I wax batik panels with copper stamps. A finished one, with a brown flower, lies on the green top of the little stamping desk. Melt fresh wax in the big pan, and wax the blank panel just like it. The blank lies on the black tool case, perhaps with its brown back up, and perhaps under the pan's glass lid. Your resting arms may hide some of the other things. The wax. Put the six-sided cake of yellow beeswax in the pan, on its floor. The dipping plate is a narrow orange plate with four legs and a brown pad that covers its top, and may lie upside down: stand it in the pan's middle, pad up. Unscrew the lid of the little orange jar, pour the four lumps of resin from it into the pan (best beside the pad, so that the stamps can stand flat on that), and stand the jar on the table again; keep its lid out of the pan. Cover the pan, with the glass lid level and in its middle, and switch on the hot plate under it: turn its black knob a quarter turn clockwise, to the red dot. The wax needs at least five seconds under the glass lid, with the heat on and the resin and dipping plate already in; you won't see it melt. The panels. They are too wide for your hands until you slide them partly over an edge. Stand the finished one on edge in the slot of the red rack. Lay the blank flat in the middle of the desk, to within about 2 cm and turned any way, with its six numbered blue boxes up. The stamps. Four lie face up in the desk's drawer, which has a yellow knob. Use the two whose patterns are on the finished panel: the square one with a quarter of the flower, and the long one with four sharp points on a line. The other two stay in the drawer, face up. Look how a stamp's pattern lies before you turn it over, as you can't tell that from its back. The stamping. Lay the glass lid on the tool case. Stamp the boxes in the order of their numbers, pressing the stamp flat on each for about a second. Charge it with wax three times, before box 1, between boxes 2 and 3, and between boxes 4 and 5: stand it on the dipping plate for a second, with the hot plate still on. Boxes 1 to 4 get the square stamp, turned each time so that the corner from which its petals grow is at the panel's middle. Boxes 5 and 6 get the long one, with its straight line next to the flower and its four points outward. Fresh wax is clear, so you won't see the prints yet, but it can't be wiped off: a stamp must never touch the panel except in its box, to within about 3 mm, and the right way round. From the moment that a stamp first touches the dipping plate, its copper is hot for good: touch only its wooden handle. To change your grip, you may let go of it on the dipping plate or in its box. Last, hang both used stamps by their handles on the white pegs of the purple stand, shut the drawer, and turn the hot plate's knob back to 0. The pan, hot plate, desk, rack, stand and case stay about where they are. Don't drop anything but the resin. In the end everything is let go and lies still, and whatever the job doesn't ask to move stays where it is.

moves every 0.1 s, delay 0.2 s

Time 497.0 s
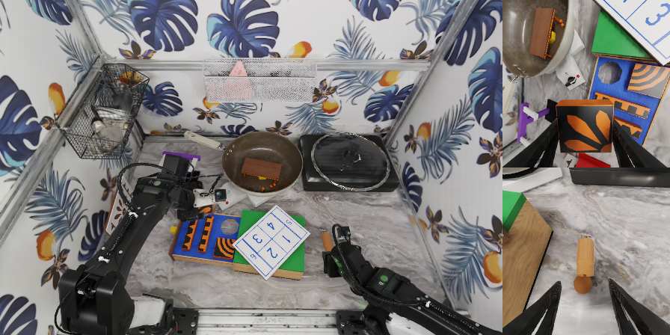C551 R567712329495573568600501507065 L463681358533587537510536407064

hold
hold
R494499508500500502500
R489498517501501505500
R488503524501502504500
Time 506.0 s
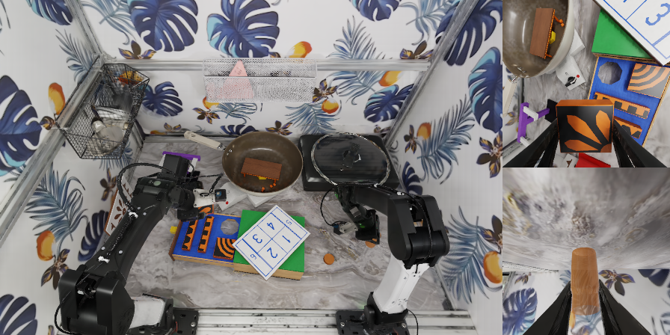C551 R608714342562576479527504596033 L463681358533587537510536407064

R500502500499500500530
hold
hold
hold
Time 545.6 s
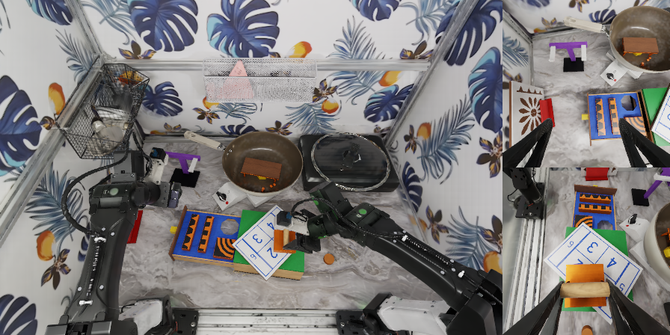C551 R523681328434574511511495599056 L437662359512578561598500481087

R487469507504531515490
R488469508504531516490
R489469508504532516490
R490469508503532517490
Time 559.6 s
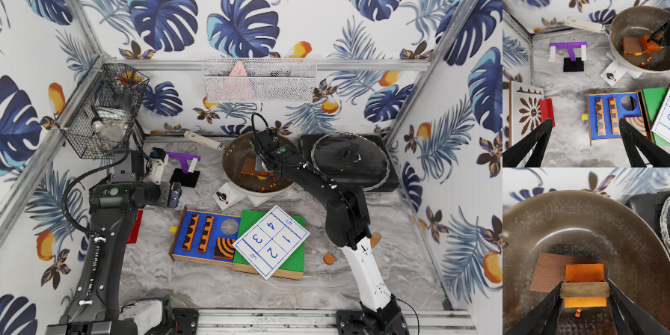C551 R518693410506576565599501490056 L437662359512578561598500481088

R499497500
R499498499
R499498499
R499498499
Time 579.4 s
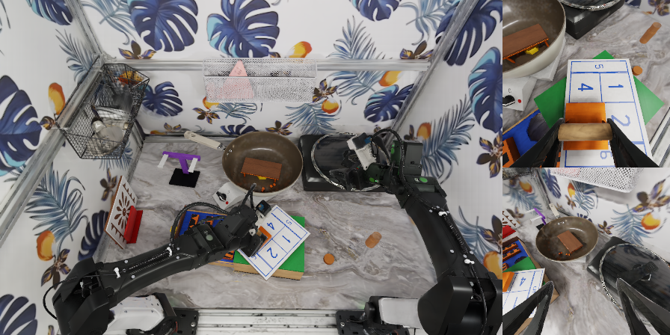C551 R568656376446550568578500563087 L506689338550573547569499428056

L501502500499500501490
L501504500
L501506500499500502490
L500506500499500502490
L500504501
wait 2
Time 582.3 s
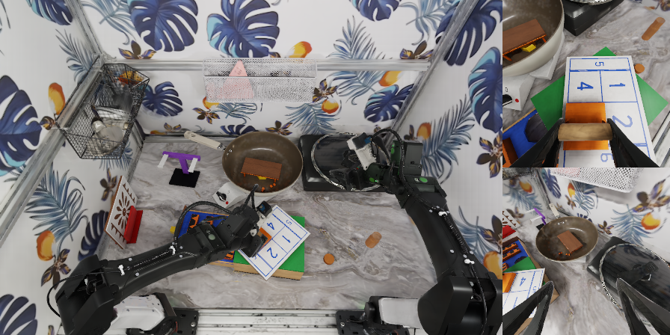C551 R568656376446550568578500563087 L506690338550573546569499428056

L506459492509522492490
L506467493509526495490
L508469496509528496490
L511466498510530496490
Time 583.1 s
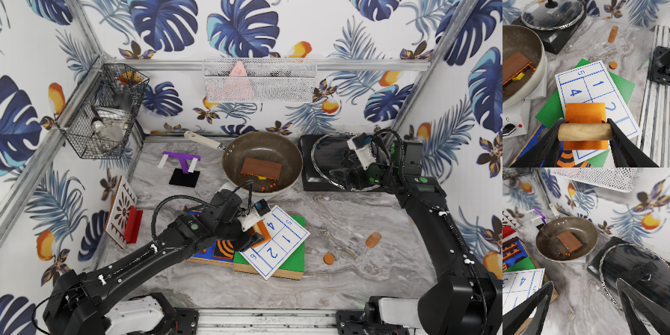C551 R568656376446550568578500563087 L506681336567569528538501407056

L514474502509531496490
L513475502509531496490
L513477502509531496490
L512479502508531497490
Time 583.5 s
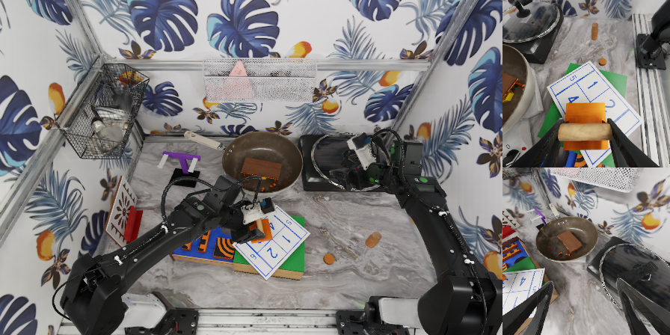C551 R568656376446550568578500563087 L509680338570570511513503401056

L511480502507531497490
L510481501506531497490
L508483499505530497490
L507484498505530497490
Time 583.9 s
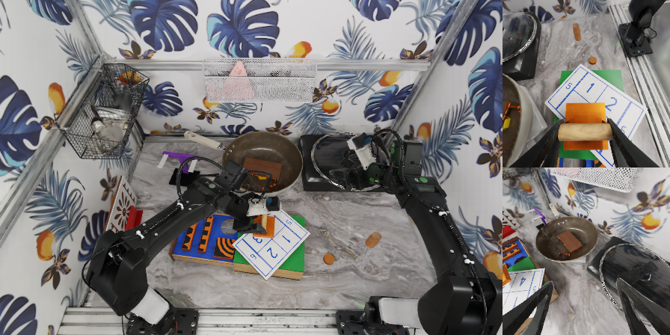C551 R568656376446550568578500563087 L512680341569572494485506401056

L506486497504530497490
L504486497503529498490
L502487496502529498490
L500487494502529499490
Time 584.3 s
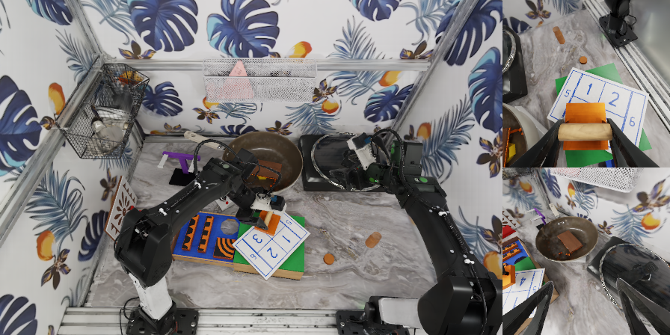C551 R568656376446550568578500563087 L515680343563575478459509409056

L499489493501526499490
L499492493500523499490
L500495493498516499490
L501497495498510499490
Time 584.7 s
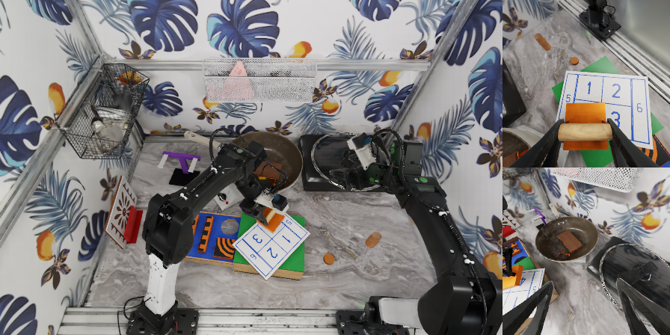C551 R568656376446550568578500563087 L517681346554577466436510423056

L501496495497506499490
L502494497498503498490
L503493499499502498490
L503494499498502498490
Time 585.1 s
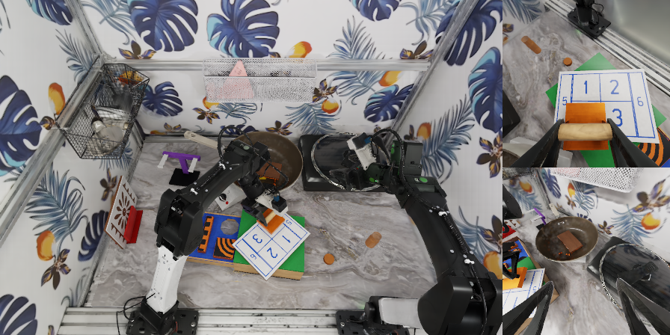C551 R568656376446550568578500563087 L517684346549577459429508430056

L503495499498501498490
L502495498497501499490
L501492496
L501489496
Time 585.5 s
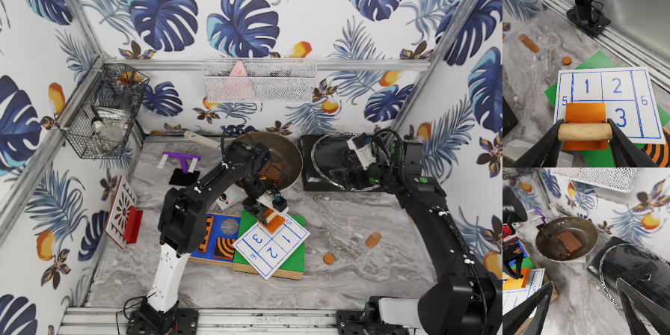C551 R568656376446550568578500563087 L518686347548577458428507431056

L501487496
L501487496
L501487496
L501489496
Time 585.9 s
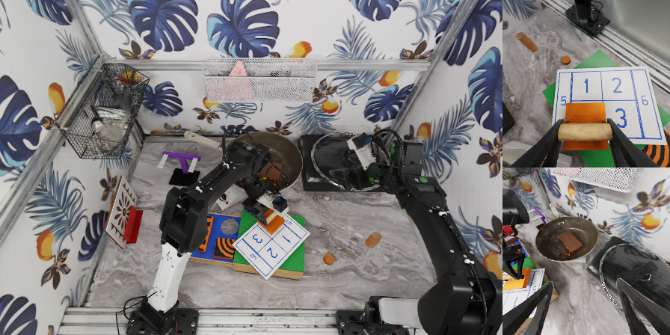C551 R568656376446550568578500563087 L518687347548577457428506431056

L501492496
L502494497
L502496498
L502496499
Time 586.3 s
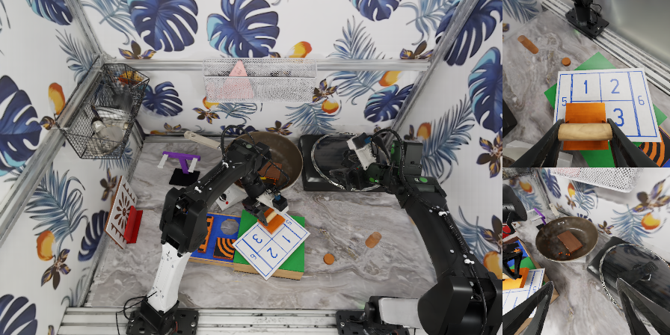C551 R568656376446550568578500563087 L518685347548576457428506431056

L501498500
hold
hold
hold
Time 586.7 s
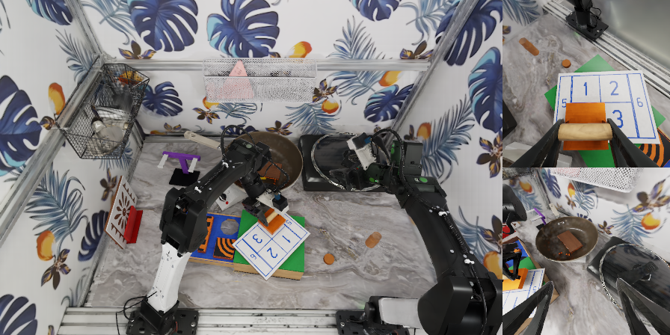C551 R568656376446550568578500563087 L518684346548575456428506431056

hold
L501503501
L501506501499500501490
L501509502
L501512502498500502490
L501514503498500502490
L501517503497500503490
L501515503497500502490
L501511503
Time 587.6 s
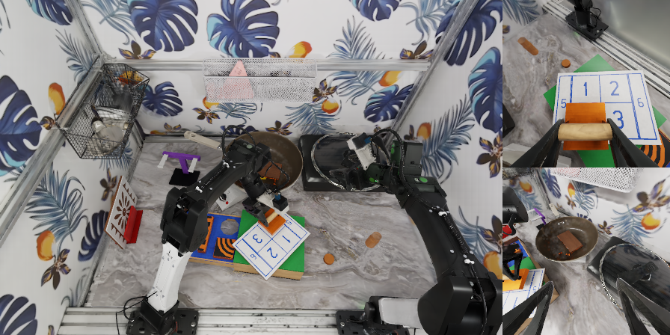C551 R568656376446550568578500563087 L518686346548575455428504431056

L501508502
L501505502
L501505501
L501505502
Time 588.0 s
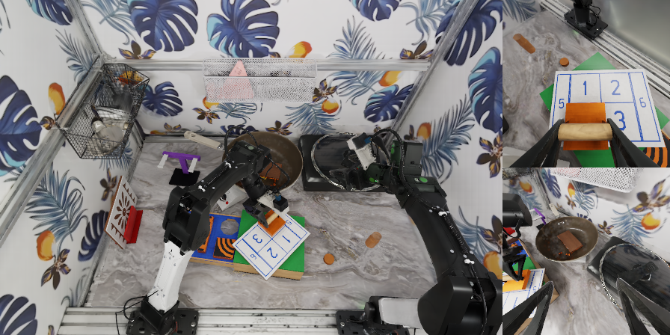C551 R568656376446550568578500563087 L518688346547575453428503431056

L501505501
L500504501
hold
hold
hold
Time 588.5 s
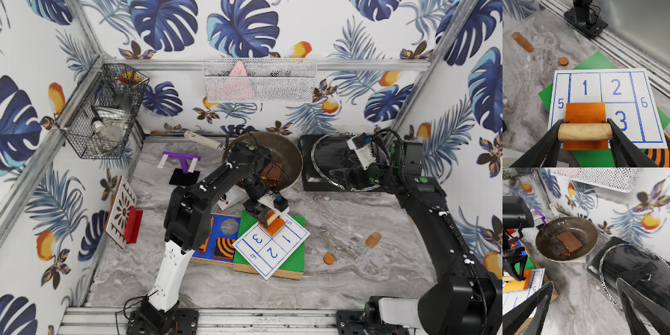C551 R568656376446550568578500563087 L518689347547575453428502431056

L500503501
L500505501500500501490
L500505501
L500505500
L499504500
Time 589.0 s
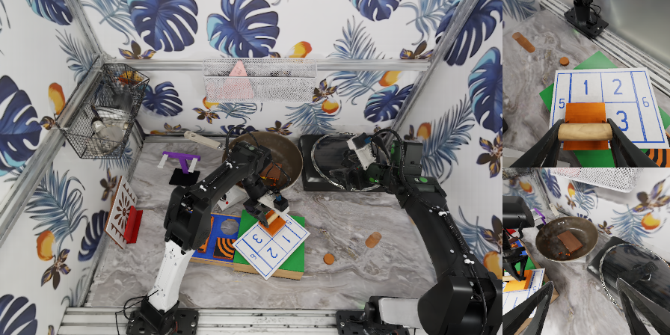C551 R568656376446550568578500563087 L519689347547575453428502431056

L499503500
L499502500
L499502500
L498502500
L498502500
L499502499
L499502499
L499502499
L498502500
L499502500
hold
hold
L498501500
L498501500499499502490
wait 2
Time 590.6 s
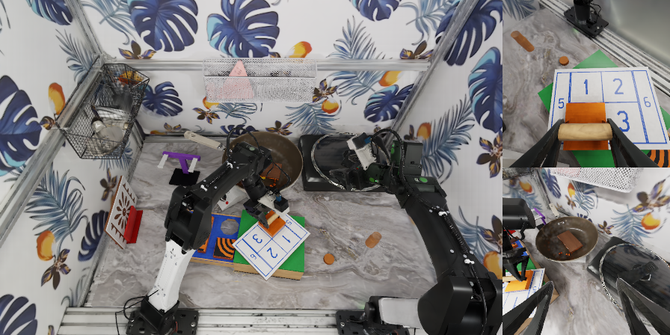C551 R568656376446550568578500563087 L519690347547575453428502431056

hold
hold
hold
hold
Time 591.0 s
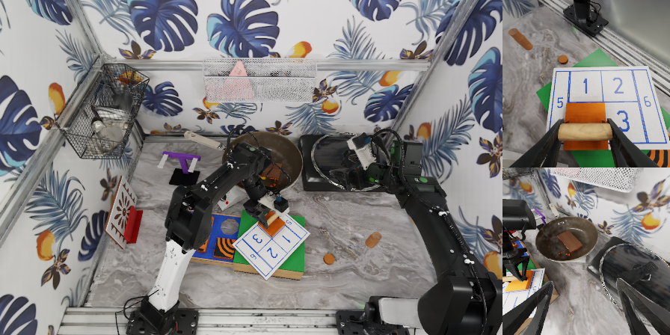C551 R568656376446550568578500563087 L518691347546575453428501431056

hold
hold
hold
hold
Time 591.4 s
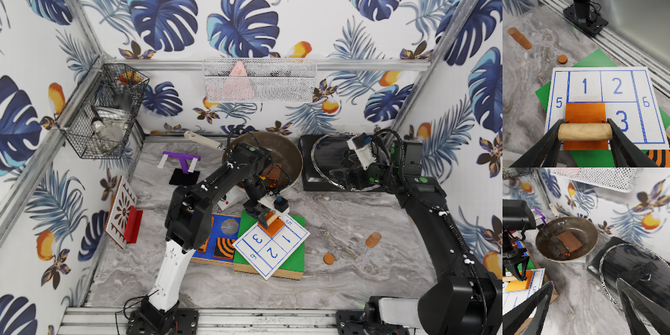C551 R568656376446550568578500563087 L518691347546575452428500430056

hold
hold
hold
L500503500
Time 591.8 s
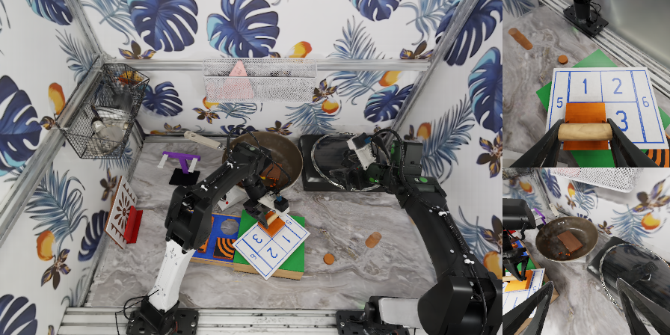C551 R568656376446550568578500563087 L518690347546575453428500430056

L500505500499500500490
L500505500
L501505500
L501504500
L501503500
L500502500
hold
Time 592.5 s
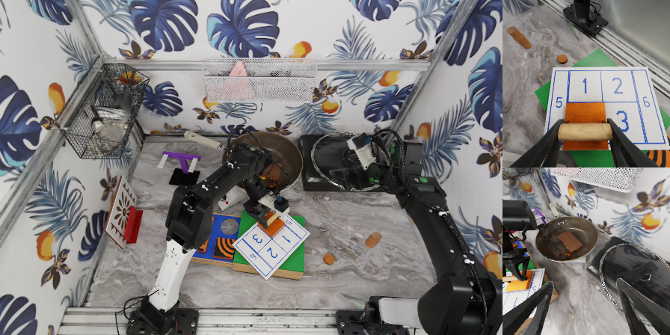C551 R568656376446550568578500563087 L518691347545575452428499430056

hold
hold
hold
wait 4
L500503500501501501490
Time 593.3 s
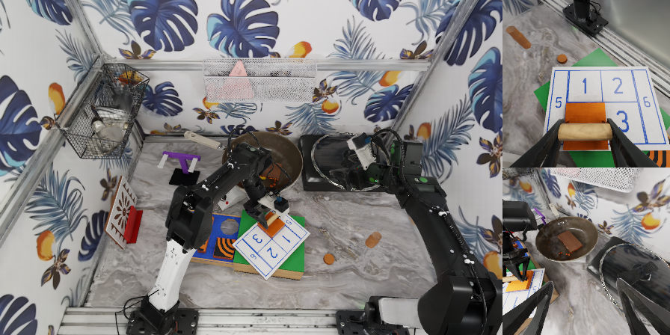C551 R568656376446550568578500563087 L518691347545575452428499430056

L499505501
L498507502501501503490
L496510503502501504490
L497510503501501503490
L497510503501501503490
L497510503501501504490
L497510502501501504490
L497510503501501503490
L496510503501501503490
L497510503501500503490
L497510502501500504490
L500503500499500501490
L502496497498500498490
L503486497500499496490
L503478497502499495490
L502466497505499493490
L502454496508498490490
L503446499511492490490
L505438501512486489490
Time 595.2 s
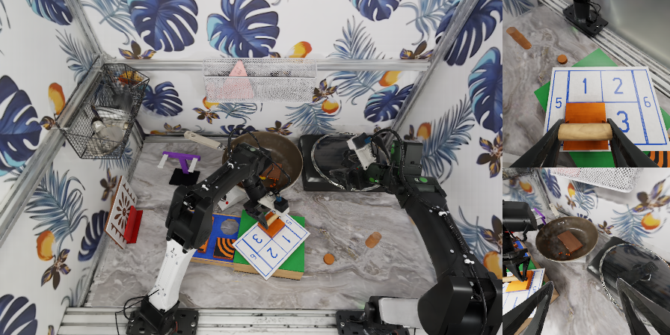C551 R568656376446550568578500563087 L518691347546575452428499431056

L504440502510480491490
L502448503507476492490
L497460503503473494490
L494465504502472494490
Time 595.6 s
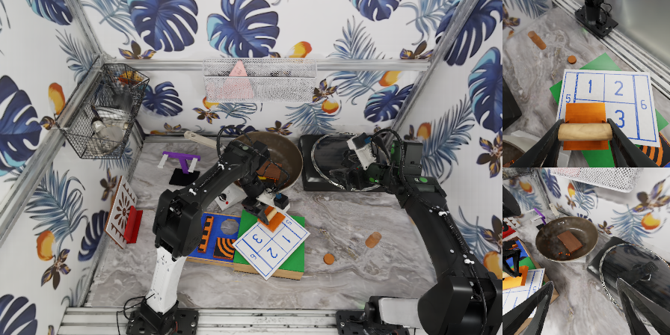C551 R568656376446550568578500563087 L518683348552577464437507423056

L490466506502472493490
L486465509503472493490
L480465512504471493490
L477467513505472493490
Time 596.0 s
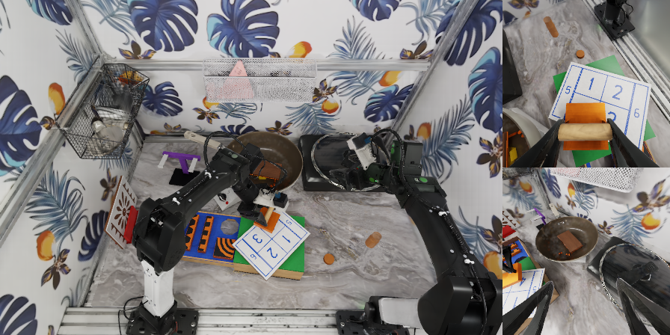C551 R568656376446550568578500563087 L514682347556579476458503410056

L473469513505472493490
L471471514505473493490
L468473515506473493490
L466474516506473493490
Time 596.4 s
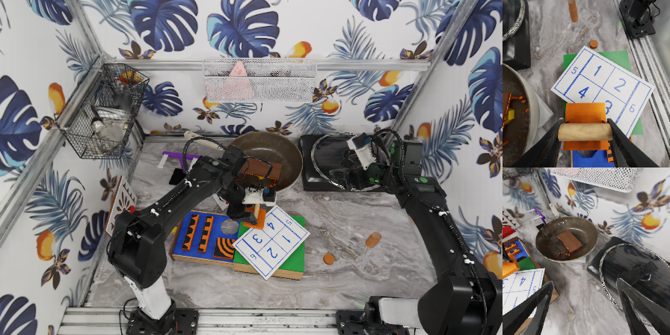C551 R568656376446550568578500563087 L504682349558581492484501401056

L464476516506474493490
L463476518507474493490
L476475514508482493490
L476475514508483493490
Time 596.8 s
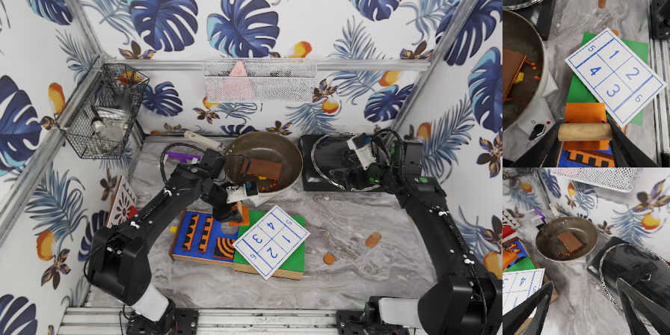C551 R568656376446550568578500563087 L491683353557582507512500401056

L474476516509482494490
L476477514508484494490
L473477515509483494490
L471478516509482494490
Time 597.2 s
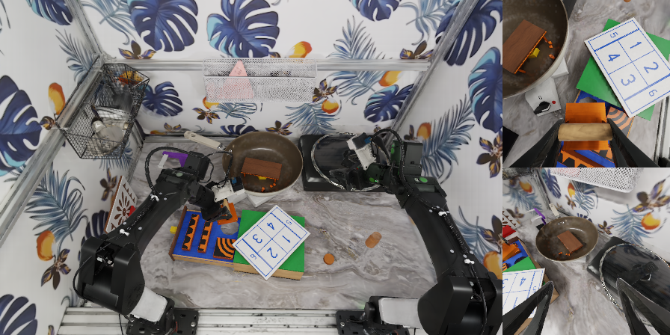C551 R568656376446550568578500563087 L480685356553583517531500405056

L476477514510484494490
L473477517510482495490
L472478519510481495490
L475477518510484495490
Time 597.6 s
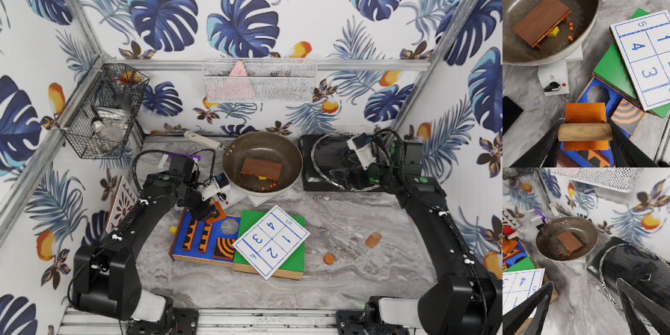C551 R568656376446550568578500563087 L470687359548584525548499412056

L472479519510482496490
L471479520511480496490
L476477518511484496490
L474477520511481497490
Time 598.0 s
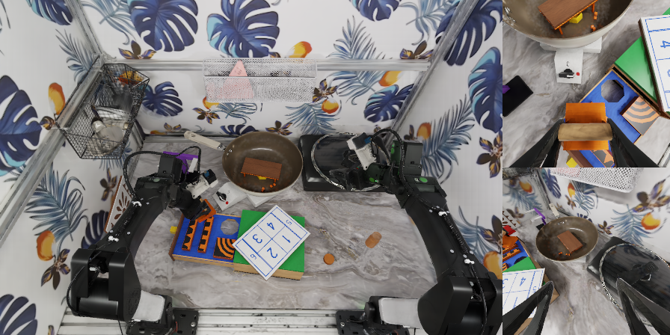C551 R568656376446550568578500563087 L461690363542584533563499422056

L472477523511479497490
L468480525511475497490
L466482526510472498490
L471483527510472498490
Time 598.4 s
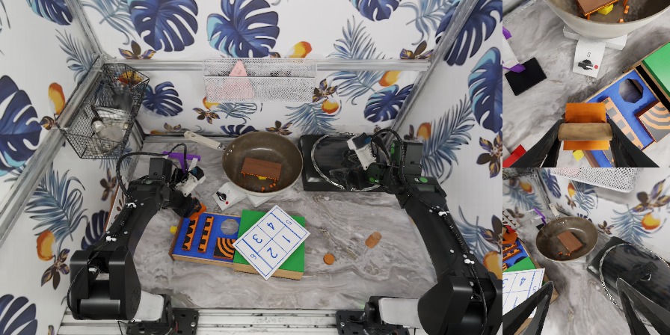C551 R568656376446550568578500563087 L451692366534585540577499437056

L474483527509471498490
L479485527509470497490
L482485526508470497490
L491484531510477497490
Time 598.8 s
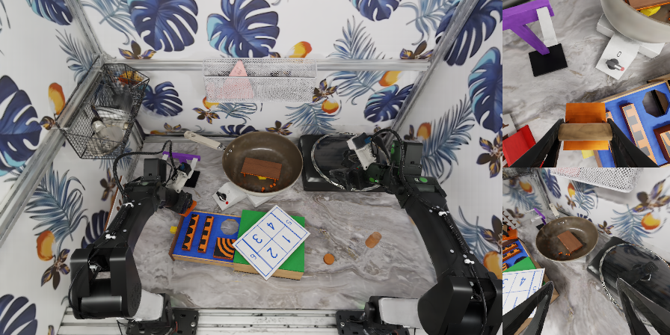C551 R568656376446550568578500563087 L442694371520586547591501460056

L499483535511484497490
L504478532512491498490
L506476532513495498490
L506476530512497498490
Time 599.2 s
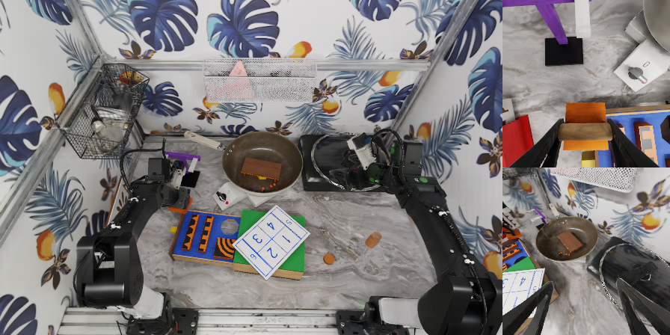C551 R568656376446550568578500563087 L439698376509587548598500480056

L506477530511498498490
L506477529511499497490
L506478525511500497490
L506477522510500498490
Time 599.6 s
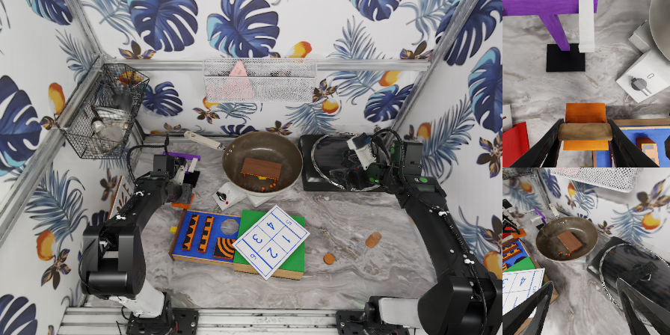C551 R568656376446550568578500563087 L440700381508586550599501483056

L507479521509501498490
L507481520508501498490
L507483519507501497490
L507482516507501497490
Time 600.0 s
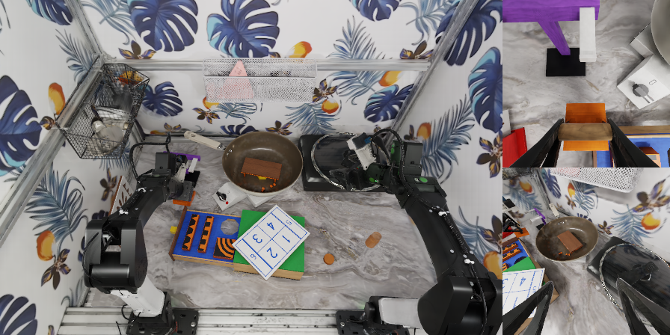C551 R568656376446550568578500563087 L440700384508586551599501484056

L506475516509501497490
L506469515511501498490
L506468515511500498490
L506468515511500498490
